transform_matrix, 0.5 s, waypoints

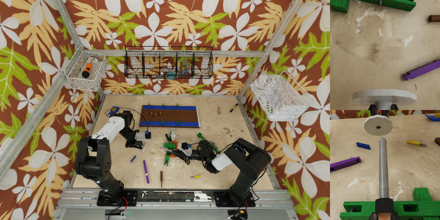R 221 1 70, 20 95 -25, 98 -20 1, 13. L 248 202 94, -17 -45 -88, -98 6 16, 15. Camera -109 64 874, 63 0 -78, 0 -100 1
right matrix: 0.045 0.979 0.198 0.221 0.249 -0.203 0.947 0.001 0.967 0.006 -0.253 0.070; gripper: 0.013
left matrix: 0.019 -0.985 -0.174 0.248 -0.890 0.062 -0.451 0.202 0.455 0.163 -0.875 0.094; gripper: 0.015

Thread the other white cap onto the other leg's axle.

right matrix: 0.050 0.980 0.192 0.219 0.255 -0.198 0.946 0.001 0.966 0.002 -0.260 0.068; gripper: 0.000
left matrix: 0.072 -0.968 -0.242 0.240 -0.754 0.107 -0.648 0.140 0.653 0.229 -0.722 0.118; gripper: 0.000
